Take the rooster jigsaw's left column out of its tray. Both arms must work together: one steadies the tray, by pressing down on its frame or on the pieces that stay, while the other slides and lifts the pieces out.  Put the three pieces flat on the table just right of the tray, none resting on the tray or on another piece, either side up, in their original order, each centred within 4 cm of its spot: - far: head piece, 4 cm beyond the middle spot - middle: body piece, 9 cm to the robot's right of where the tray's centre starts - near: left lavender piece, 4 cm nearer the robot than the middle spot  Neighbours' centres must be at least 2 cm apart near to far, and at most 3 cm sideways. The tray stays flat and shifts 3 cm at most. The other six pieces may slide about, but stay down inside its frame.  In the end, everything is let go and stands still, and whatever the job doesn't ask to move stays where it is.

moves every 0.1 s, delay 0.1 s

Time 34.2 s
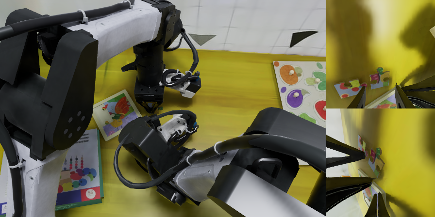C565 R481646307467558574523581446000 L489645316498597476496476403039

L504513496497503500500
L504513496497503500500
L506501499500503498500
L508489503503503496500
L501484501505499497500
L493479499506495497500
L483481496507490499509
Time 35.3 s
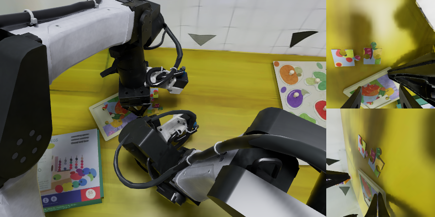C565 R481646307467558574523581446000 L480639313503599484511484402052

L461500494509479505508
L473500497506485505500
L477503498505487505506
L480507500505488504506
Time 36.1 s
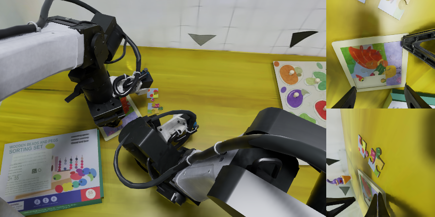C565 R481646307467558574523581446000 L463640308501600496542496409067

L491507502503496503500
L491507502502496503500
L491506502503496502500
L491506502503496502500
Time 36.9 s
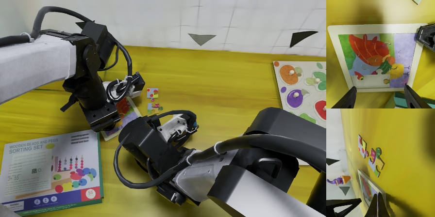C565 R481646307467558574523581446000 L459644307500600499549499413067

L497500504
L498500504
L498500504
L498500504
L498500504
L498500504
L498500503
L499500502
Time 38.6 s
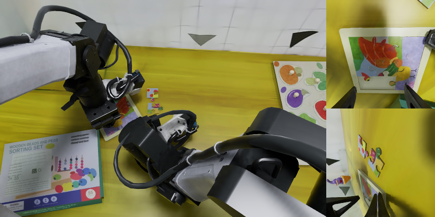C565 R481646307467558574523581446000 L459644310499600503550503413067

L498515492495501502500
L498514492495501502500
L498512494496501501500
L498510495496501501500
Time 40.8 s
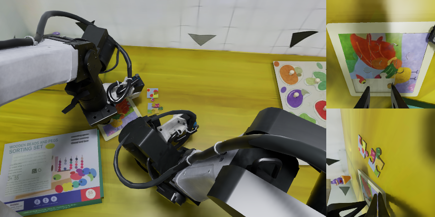C565 R481646307467558574523581446000 L458646308498600501550502413020

L499509495496501501494
L499509495496501501500
L499509495496501501500
L499506496
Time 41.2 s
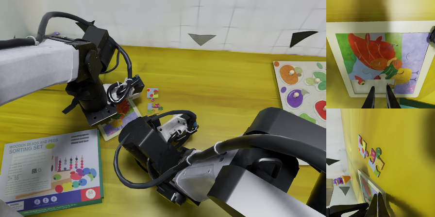C565 R481646307467558574523581446000 L458647308498600500550501413014

L500494501502501499500
L502484506506501498500
L502484505506501498525
L502485505505500498525
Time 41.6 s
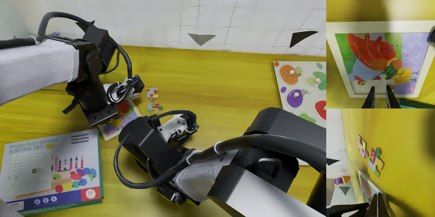C565 R481646307467558574523581446000 L458646308498600500550501413021

L501489503504500499512
L501492502503501499500
L501492502503501499500
L501492502
L503494496500500499515
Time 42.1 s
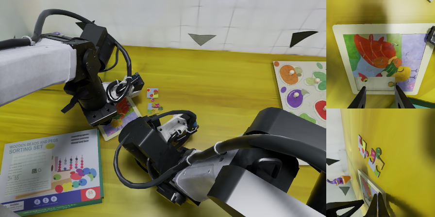C565 R481646307467558574523581446000 L458645309499600502550503413039

L506496492498500500515
L506496491498500500507
L505500494
L504503497
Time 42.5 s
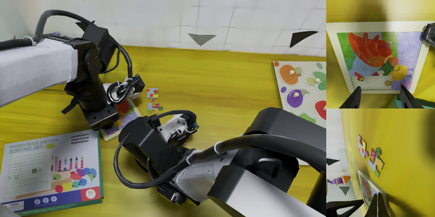C565 R481646307467558574523581446000 L459645307498600500550501413054

L503505498
L502506497499500499500
L502507495
L502507495498500500500
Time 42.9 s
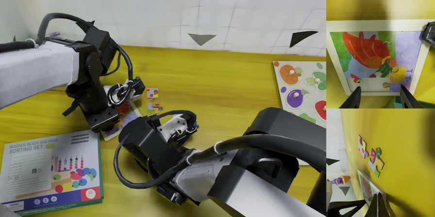C565 R481646307467558574523581446000 L459646307498600500550501413054

L502506495
L502506495
L502506495
L502506495
L502506495
L501506495
L502506495
L502506495
L501506495
L501506495
L502506495
L502506495
L502506495
L503493500503500498500
L504481505507500497500
L502482507504500499518
L500482509500501500518
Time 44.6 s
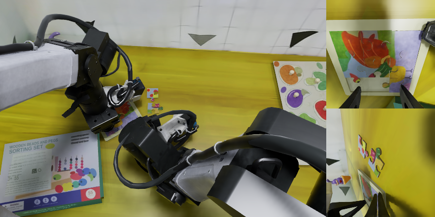C565 R481646307467558574523581446000 L459646306498600501550502413058

L500484512500501500508
L501489517
L501495513503501499500
L501497511503501499500
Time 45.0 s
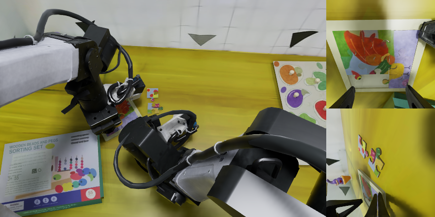C565 R481646307467558574523581446000 L459645306497600498550500413071

L501495510503501499500
L501494510503501499500
L501493509503501499500
L501493509503501499500
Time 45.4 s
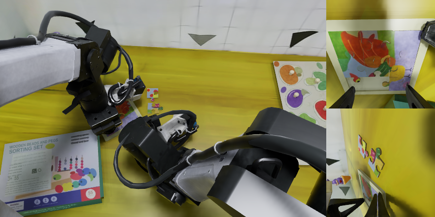C565 R481646307467558574523581446000 L459646307497600497550499413071

L501492510504501499500
L501492510504501499500
L501492509503501499500
L500492508503501499500
L500492508503501499500
L500492508503501499500
L501492508503501499500
L501492508503501499500
L501492508503501499500
L501492508503501499500
L501492508503501499500
L501492508503501499500
L500494511504500499500
L500496513505500499500
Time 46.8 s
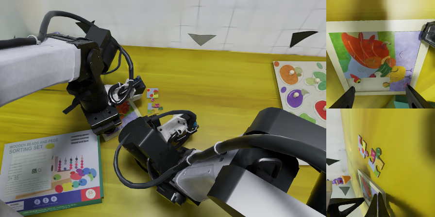C565 R481646307467558574523581446000 L459646307497600498549500413071

L499498512505500499500
L498500507
L498503502500500500500
L497506498
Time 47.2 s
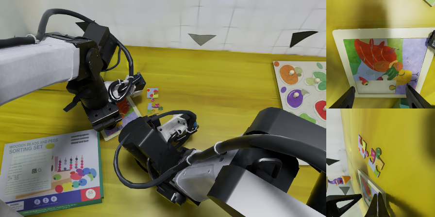C565 R481646307467558574523581446000 L459646310499600502549503413071

L497505497
L497505497
L498504496
L498504496
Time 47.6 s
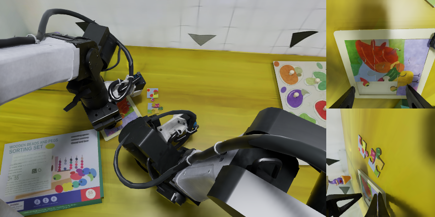C565 R481646307467558574523581446000 L459646310499600502549503413071

L497504496
L497504496
L497504496
L497504496
L498504496
L498504496
L498504496
L499504496
L499504496
L499504496498500500460
L498504496498500500460
L498504497498500501464
L499503497499500500482
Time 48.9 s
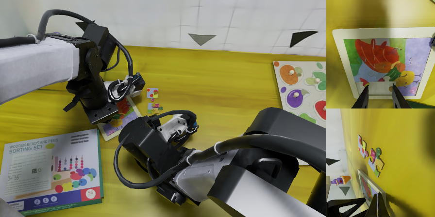C565 R481646307467558574523581446000 L459647310498600502549502413022

L500502497499500500492
L500501497
L500501497
L500501497
L501491501503500499500
L502480505507500498500
L502480505507500498525
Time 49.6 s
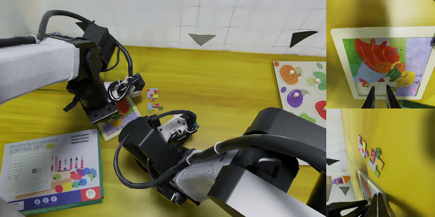C565 R481646307467558574523581446000 L459646310499600502549503413014

L501483505506500499525
L501490502503500499512
L500494501
L500494501
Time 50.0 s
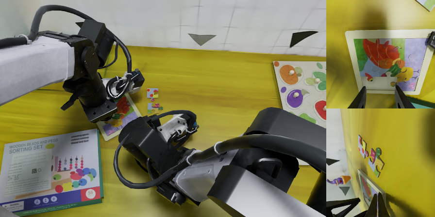C565 R481646307467558574523581446000 L459644311500600506549505413039

L500494501
L502497493499500500516
L503500488496500501516
L504502485495499501507
L503502487495499501500
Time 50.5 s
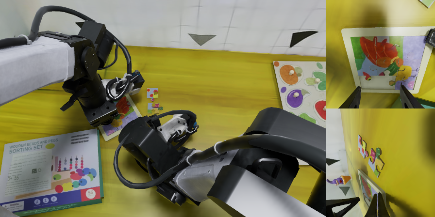C565 R481646307467558574523581446000 L459644309499600503549503413054

L504505490497499500500
L504508494
L503510495
L503510495498499500500
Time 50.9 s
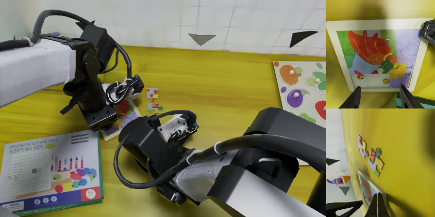C565 R481646307467558574523581446000 L458645307498600501549502413054

L503511493497499500500
L503511492496499500500
L503508494497499500500
L503507495
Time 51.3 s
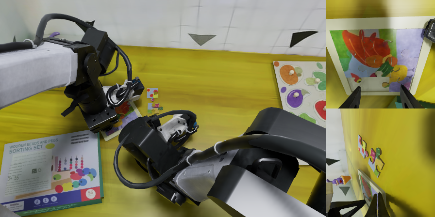C565 R481646307467558574523581446000 L458646307498600500549501413054

L503507495
L503507495
L503507494
L503507495
L503506495
L503506495
L503506495
L503506495
L503506495
L503506495
L503506495
L503508493497499500500
L502510491496500501500
L502510491496500501500
L502510491496500500500
L502510491496500500460
L502510491496500500460
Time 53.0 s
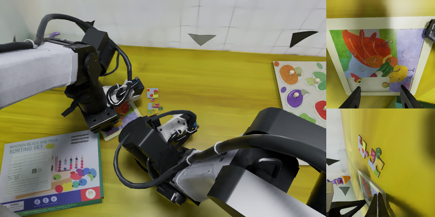C565 R481646307467558574523581446000 L459647305500600498549498413033

L499509497498499502478
L495509501500499503500
L494509502500498503500
L494509502500498503500
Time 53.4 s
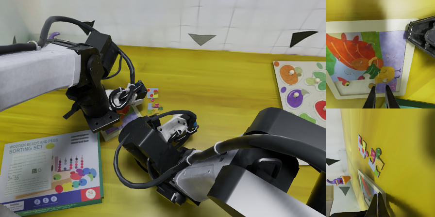C565 R481646307467558574523581446000 L461647304501600496548496412012

L494509502500499503500
L495508502500499503500
L495509501500499503500
L495509502500499503500
L494509502500499503500
L494509502500499503500
L495509501500499503500
L495509501500499503500
L495509502500499503500
L494509502500499503500
L494508502500499503500
L495509501500499503500
L495509502500499503500
L495509502500499503500
L494509502500499503500
L493508505500499503500
L492508508500499503500
L492508511500499503500
L491508514500499503500
L490507515501499503500
L489507516502499504500
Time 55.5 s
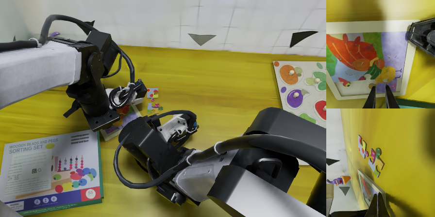C565 R481646308467558574523581446000 L461647304502600494549494413012

L488507518502500504500
L488507519503500504500
L488507518503500504500
L488507517504500505500
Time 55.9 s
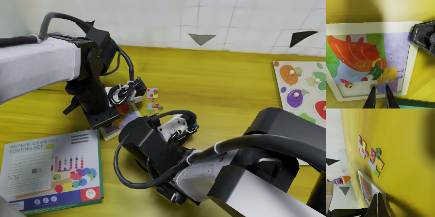C565 R481646308467558574523581446000 L460647305503600493549492413012

L488507516504499505500
L488507516504499505500
L488507515504499506500
L488507515504499506500
L488507516504499506500
L488507515504500505500
L488507515504500505500
L488507515504500506500
L488507515504499506500
L488507515504499506500
L488507515504499506500
L500500500500500500500
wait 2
L498501502
L496502505502499502500
L494502508504499503500
L494502508504499503500
L493502510505499503500
L491502512506498504500
L491502513507498505500
L490502513506498505500
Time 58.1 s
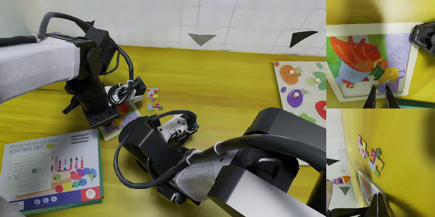C565 R481646308467558574523581446000 L461647305503600494549493413012

L490501513506498505500
L490500512505498505500
L490500512505498505500
L490500513505498505500
L490500513505498505500
L490500513505498505500
L490500513505498505500
L490500513505498505500
L490500513505498505500
L490500513505498505500
L490500513505498505500
L490500513505499505500
L490500513505499505500
L490500513505498505500
L490500513505498505500
L490500513505498505500
L495489511507499501500
L501478510509500498500
L499478507508499502540
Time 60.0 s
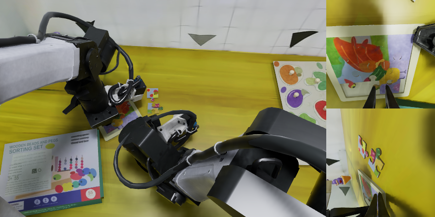C565 R481646308467558574523581446000 L460646306503600495549495413012

L497480501504498506540
L496486501502497506528
L498491504503498504510
L499494509505499502505
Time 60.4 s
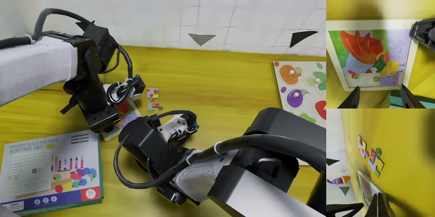C565 R481646308467558574523581446000 L460644305500600496550497414058

L500496509505499501500
L500498507504500501500
L500500504
L499500502
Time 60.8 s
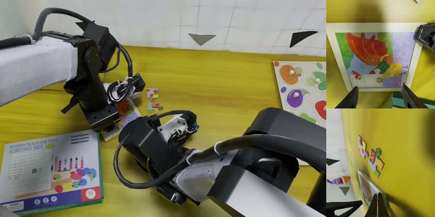C565 R481646308467558574523581446000 L460644307499600499551500414061

hold
L499499501
L499498502
L499498501
L499498502
L499498502
L500498502
L499498502
L499498501
L499498502
L499498502
L499498502
L500501502501500501509
L499503502501500501509
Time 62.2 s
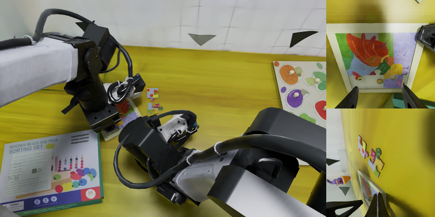C565 R481646308467558574523581446000 L460644307499600499551500414066

L499506501
L499507499
L499506499
L499505500
